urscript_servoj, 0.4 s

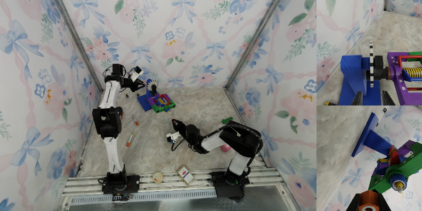R joints 48 105 30 61 20 -114, 333 -21 105, 86 45 -23, -4 51 86, 21. L joints 1 125 123 -48 50 42, 536 184 261, 42 -77 -49, -88 -48 0, 25. Camera -123 113 859, 62 -3 -78, -5 -100 1
servoj([0.8371, 1.8249, 0.5165, 1.0647, 0.3490, -1.9852]) # right
rq_move(197) # right
servoj([0.0166, 2.1783, 2.1483, -0.8410, 0.8806, 0.7363]) # left
rq_move(188) # left

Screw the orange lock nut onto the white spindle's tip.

servoj([0.8662, 1.9043, 0.4823, 1.4387, 0.3853, -2.0039]) # right
rq_move(255) # right
rq_move(190) # left
